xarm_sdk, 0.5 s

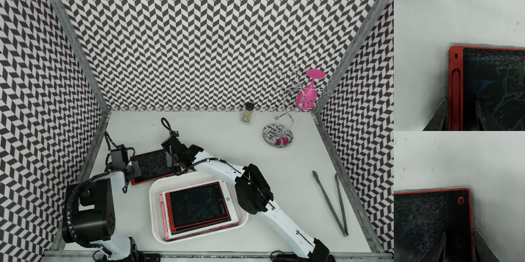R 431 181 21, 56 28 -78, 28 -95 -14, 33. L 364 365 20, 58 9 -81, 30 -95 11, 31. Camera -120 75 882, 63 0 -77, 1 -100 0
right.set_servo_cartesian([431.1, 180.6, 21.5, -169.7, -37.6, 10.3])
right.set_gripper_position(302)
left.set_servo_cartesian([364.3, 364.8, 20.5, 172.1, -35.3, 22.1])
left.set_gripper_position(291)

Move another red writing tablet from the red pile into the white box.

right.set_servo_cartesian([413.0, 191.3, 49.0, -159.4, -32.3, 9.3])
right.set_gripper_position(299)
left.set_servo_cartesian([365.7, 335.8, 49.1, 158.2, -29.2, 25.0])
left.set_gripper_position(281)
